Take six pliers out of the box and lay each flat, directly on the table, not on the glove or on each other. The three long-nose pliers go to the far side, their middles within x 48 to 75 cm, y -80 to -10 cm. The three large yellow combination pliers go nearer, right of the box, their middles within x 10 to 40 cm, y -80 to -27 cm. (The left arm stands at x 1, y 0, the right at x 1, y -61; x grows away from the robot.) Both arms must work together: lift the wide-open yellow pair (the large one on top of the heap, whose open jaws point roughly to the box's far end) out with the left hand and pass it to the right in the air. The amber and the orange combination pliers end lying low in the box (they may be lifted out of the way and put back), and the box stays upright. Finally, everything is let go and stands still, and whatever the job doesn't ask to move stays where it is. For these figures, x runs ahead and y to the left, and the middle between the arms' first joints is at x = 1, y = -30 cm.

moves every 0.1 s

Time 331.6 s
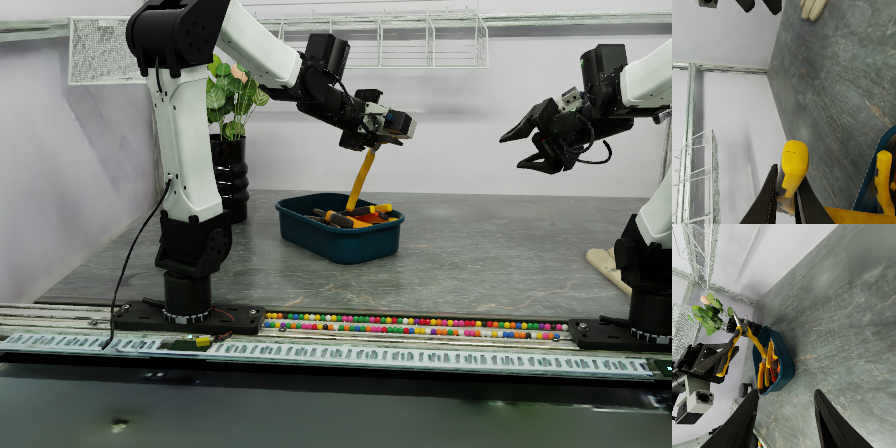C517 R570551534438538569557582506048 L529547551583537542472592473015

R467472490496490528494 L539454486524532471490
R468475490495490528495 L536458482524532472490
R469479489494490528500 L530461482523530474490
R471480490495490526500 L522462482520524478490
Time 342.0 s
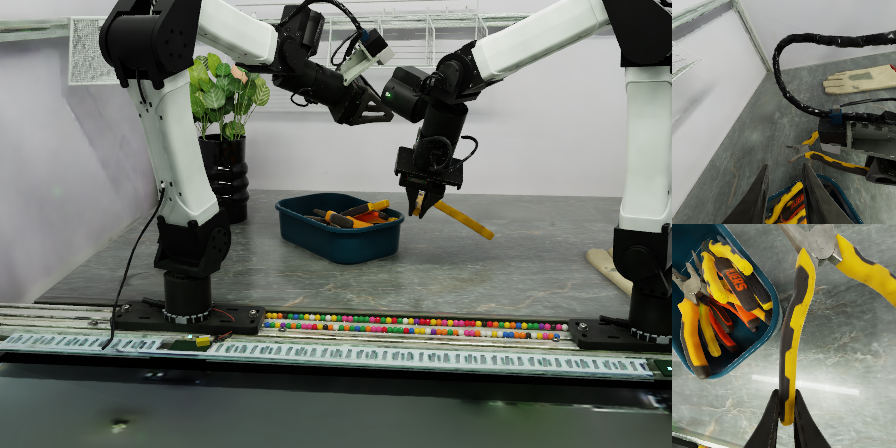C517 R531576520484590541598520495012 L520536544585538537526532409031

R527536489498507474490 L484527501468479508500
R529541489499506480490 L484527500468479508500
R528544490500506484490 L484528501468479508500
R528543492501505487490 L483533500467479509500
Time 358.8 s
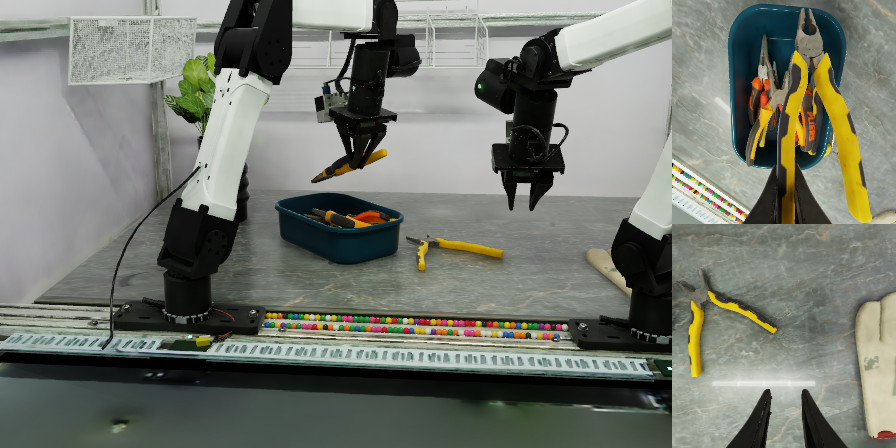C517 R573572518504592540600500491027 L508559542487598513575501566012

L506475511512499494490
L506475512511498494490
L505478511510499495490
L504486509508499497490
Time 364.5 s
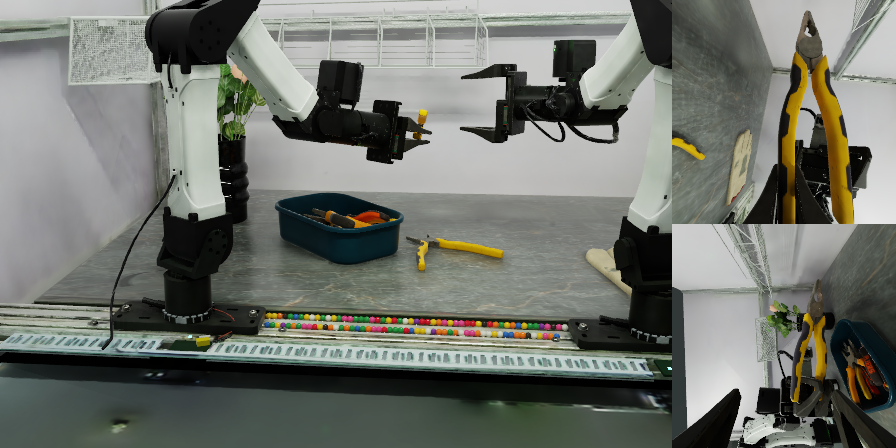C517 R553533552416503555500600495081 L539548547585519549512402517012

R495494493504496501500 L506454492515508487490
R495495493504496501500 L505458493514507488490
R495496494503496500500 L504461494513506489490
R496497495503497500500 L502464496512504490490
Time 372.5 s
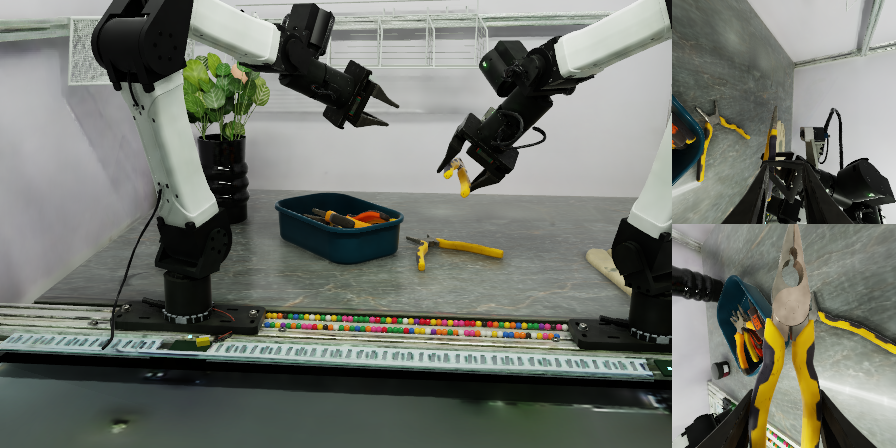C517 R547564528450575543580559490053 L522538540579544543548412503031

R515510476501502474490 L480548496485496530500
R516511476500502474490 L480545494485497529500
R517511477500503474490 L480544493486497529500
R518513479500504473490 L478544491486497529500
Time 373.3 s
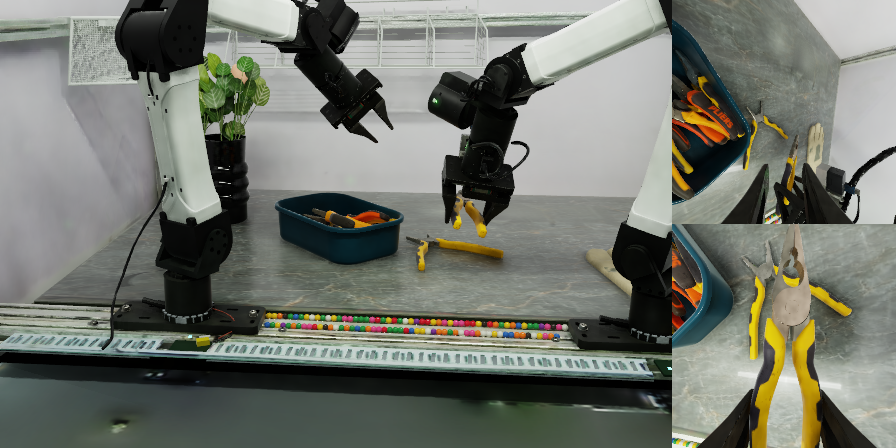C517 R550578512489591540599514497053 L519546542557571541574434510031

R525532479500508481490 L472540489486497531500
R525526485501508486490 L474536488487497526500
R524530486501508490490 L472535487488497526500
R520531489502507493490 L472535486488497527500
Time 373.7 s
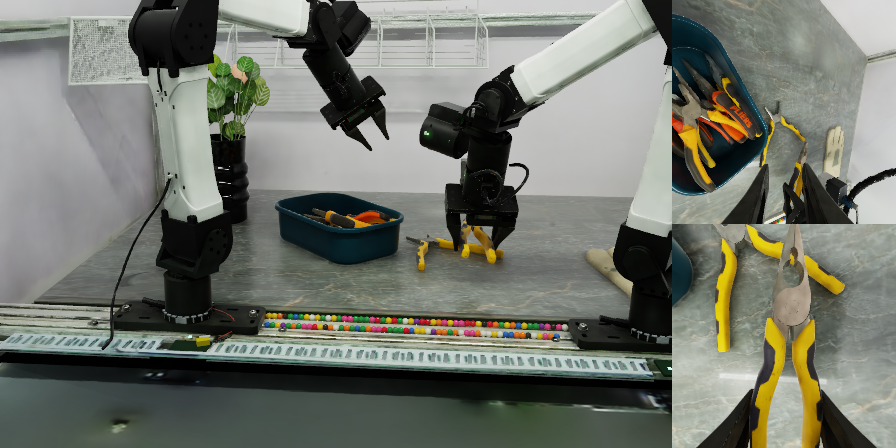C517 R553587507499592539600504495053 L517550542546579539583445513031

R517532492502506495490 L472535486487497530500
R515531494501506495490 L471535487487497531500
R512521499502506496490 L469535486487497532500
R510514501503506497490 L466534485487497532500
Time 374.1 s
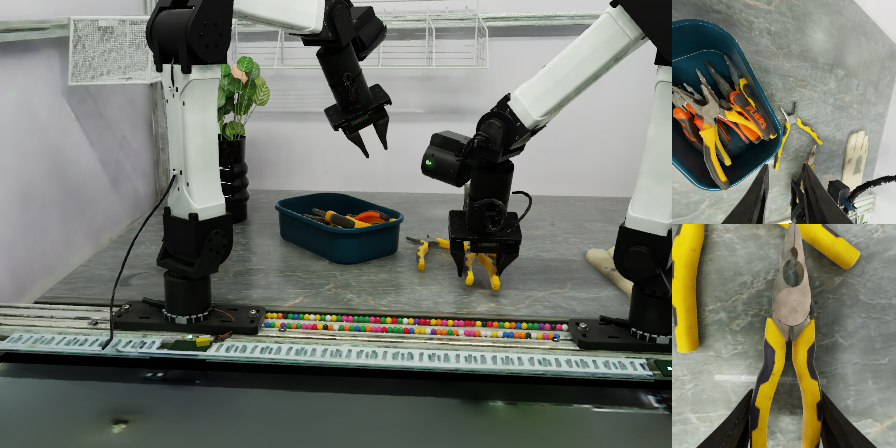C517 R555596505500592539600503494053 L516554542533587537590460515031

R510507500503505497490 L465532485487497533500
R512505499502505495490 L465531484488498533500
R514504497501505494516 L464530484488498533500
R516504497500505494516 L463529483488498534500
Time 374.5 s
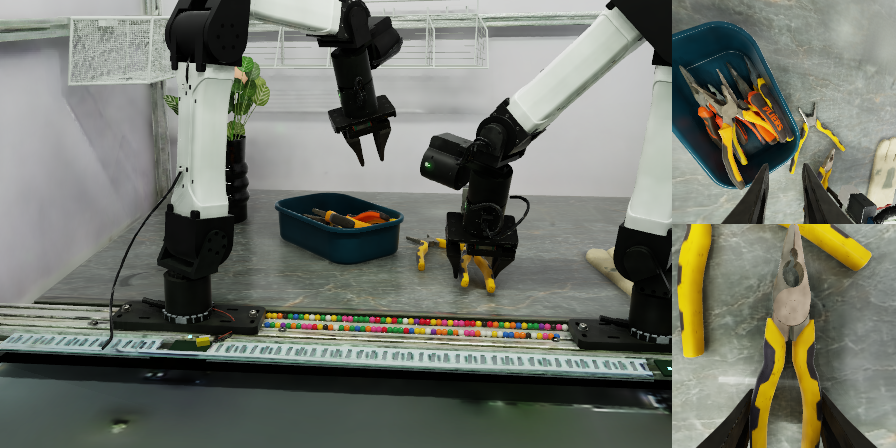C517 R553596506498591541600505494060 L514558543517592534596476517031

R516503496500505494515 L462527484488497534500
R517505493498504493500 L462526483488497534500
R517504492497504493500 L460525483488497535500
R515502491497502494500 L459523482488497535500
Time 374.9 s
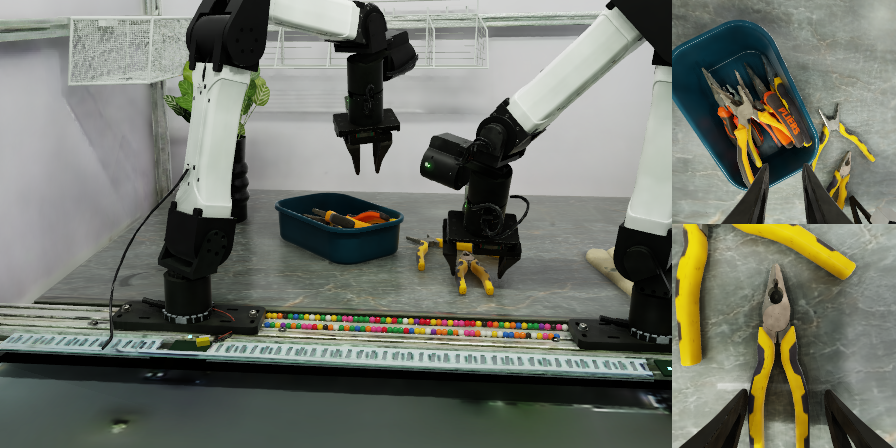C517 R554596507501590543599504491067 L512562543501595531598494517031

R511495493497501495500 L459521483488497535500
R509489494497501496500 L459520482489497535500
R511478496497500496500 L461515482490497530500
R512470499498500497500 L463511482491497525500
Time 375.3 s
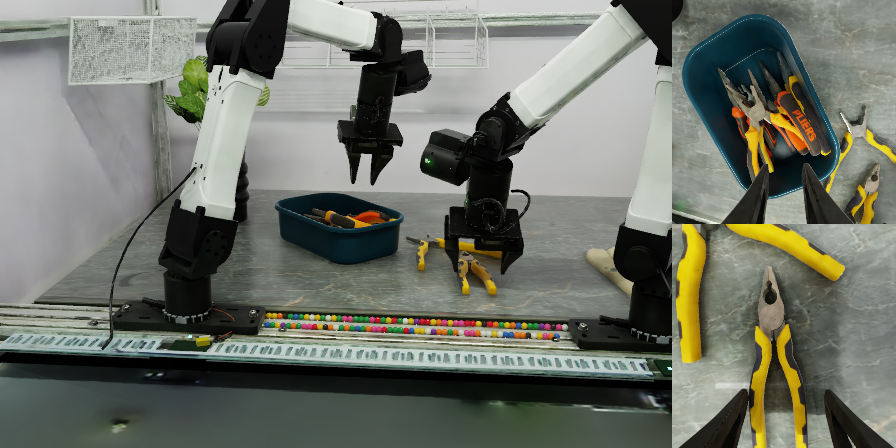C517 R555593506502591542599502490067 L510566542486595528598509518031

R518463501498500497500 L466506483492497521500
R523463502497500497500 L468504485492498519500
R527468501497500496500 L470504485492498519500
R525475499496498496500 L470505485492498518500
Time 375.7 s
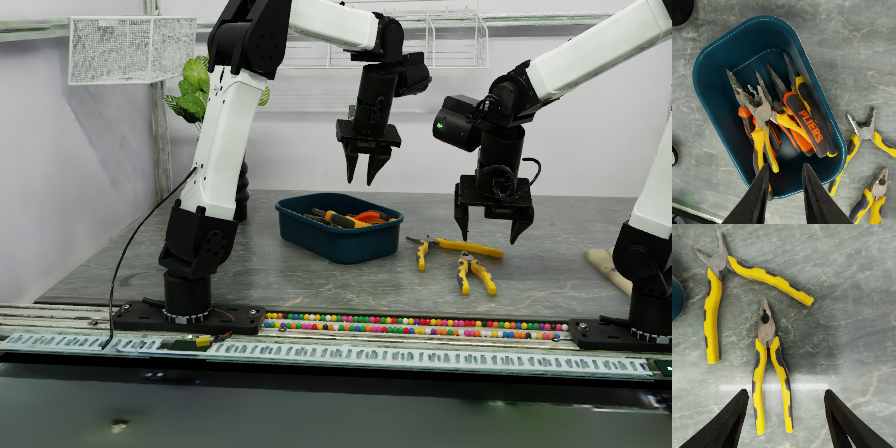C517 R560581509502590544599503488067 L508566543482594528597513519031

R521481496495497496500 L472506484492498517500
R517484496495497496500 L475504483492499514500
R513485496495497498500 L479502484492500511500
R510487496495498499500 L483500486493500509500
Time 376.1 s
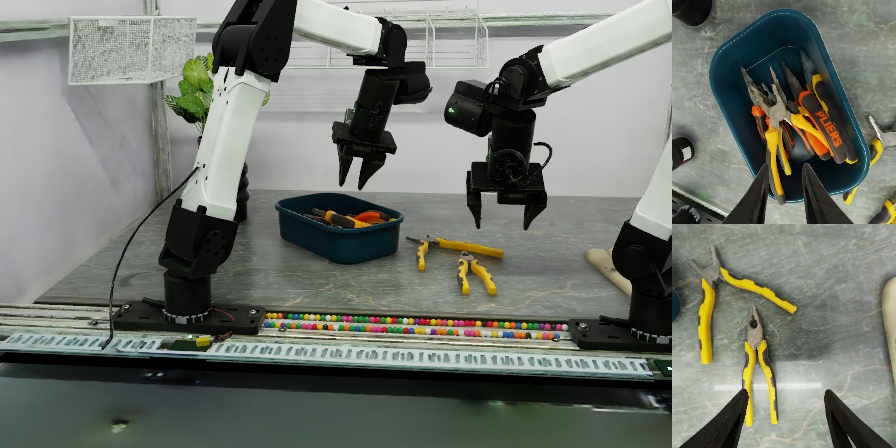C517 R564577510505590544599500489067 L504567541474593525596522520031

R509489496496498500500 L487500488494500507500
R507490495496498500500 L491500490495500505500
R507490495496498500500 L494499493497500502500
R506489496496498501500 L497499496
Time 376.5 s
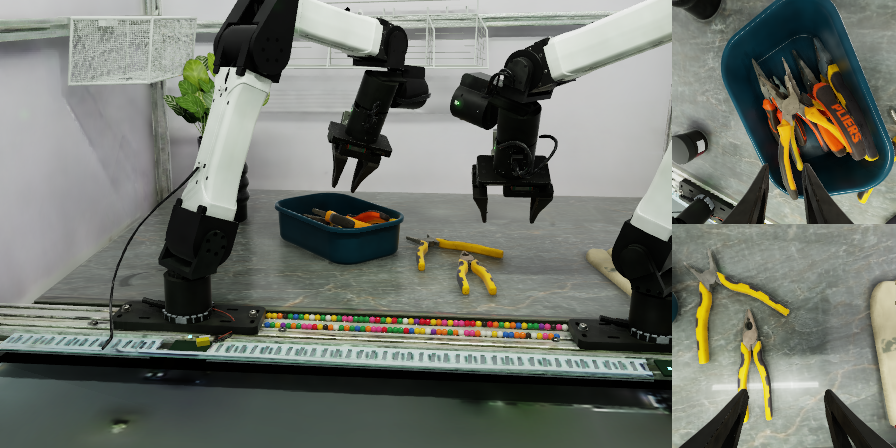C517 R566574510506590543599499489067 L502567539469593521594527519031

R505491496496498501500
R504493495496498501500
R502496495496498501500
R501496495496498501500
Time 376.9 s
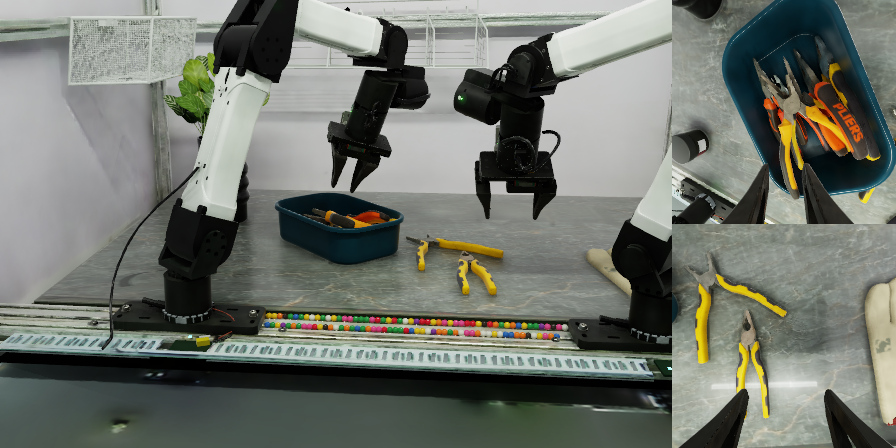C517 R567573510506590543599499489067 L501567539468593521594528519031

R500496495497499502500
R500496496497499502500
R500497496498499501500
R500498497
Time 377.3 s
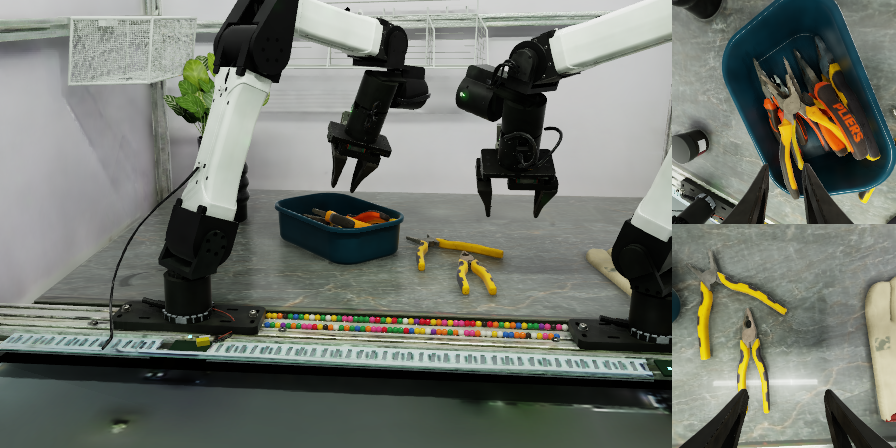C517 R567572510505591541599500490067 L501567539468593521594528519031

hold
hold
hold
hold
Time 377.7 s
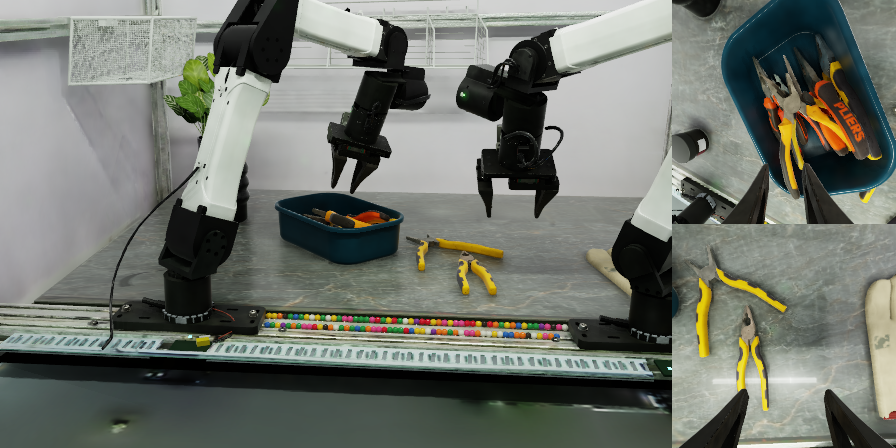C517 R568572509505591540600499490067 L501568538469593520594528519031

L501498500
L501498501
hold
hold
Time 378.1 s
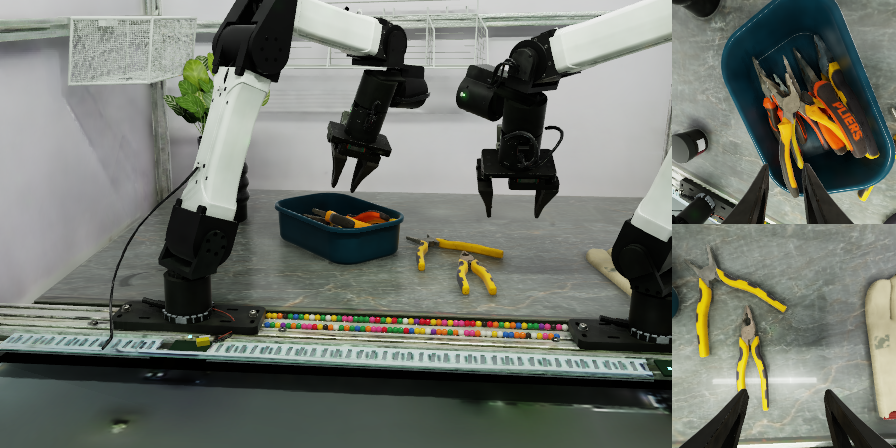C517 R568572509505591540600499490067 L502567538469593521594527519031

hold
L498511500
L495523500500499500500
L495521500
L497519503
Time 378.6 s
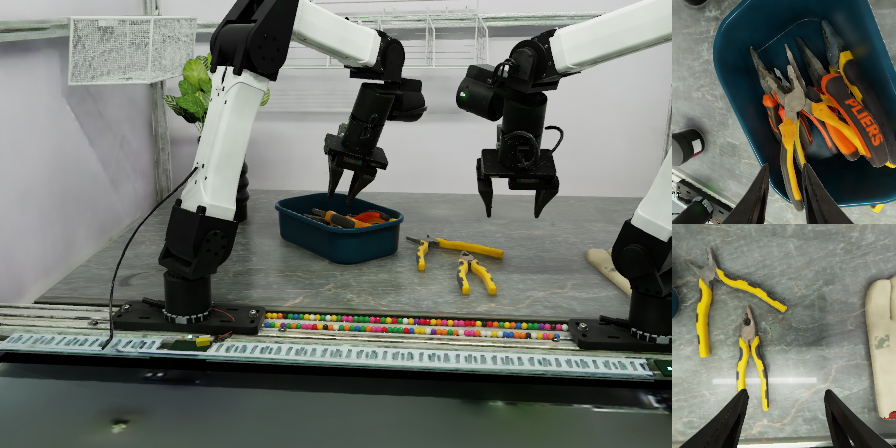C517 R568572509505591540600499490067 L500573537468593520594528519031

L499515506
L497516505
L496515505
L497513505
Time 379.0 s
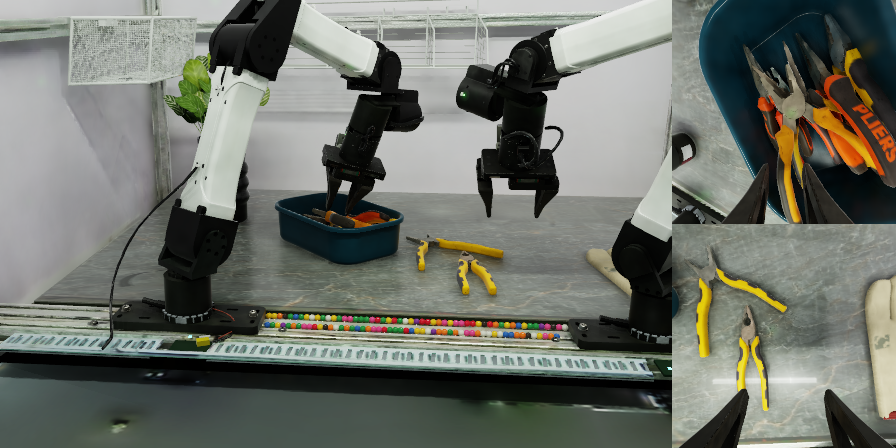C517 R568572509505591540600499490067 L499577538469593520594528519031

L497513505
L497512504
L497510504
L497509504
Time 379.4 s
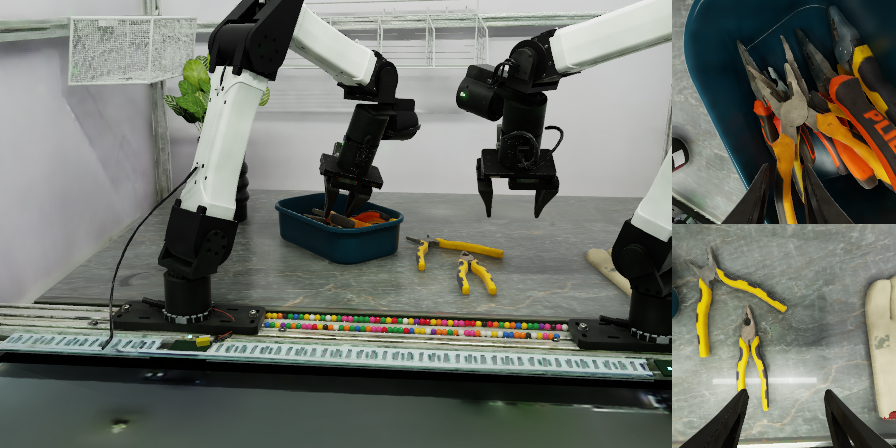C517 R568572509505591540600499490067 L498581538469593520594527519031

L497508504
L497509504
L497508503
L497506502
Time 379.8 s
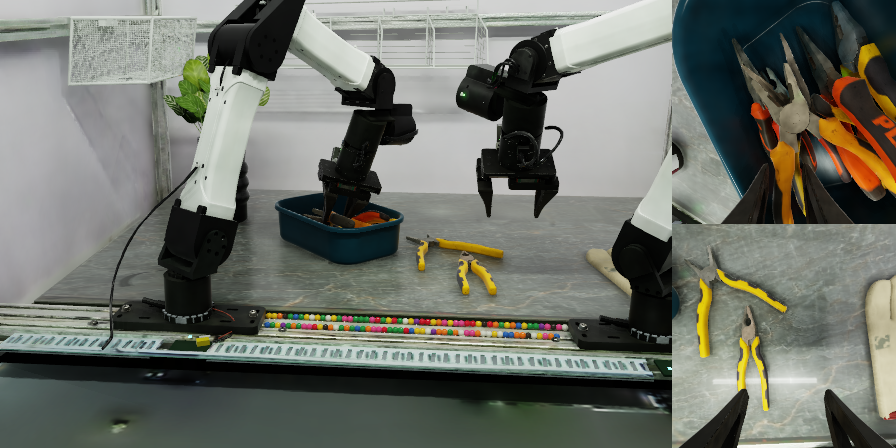C517 R567572509505591540600499490067 L498583538470593521594527520031

L498504502
L498502502
L498502502
L497502502
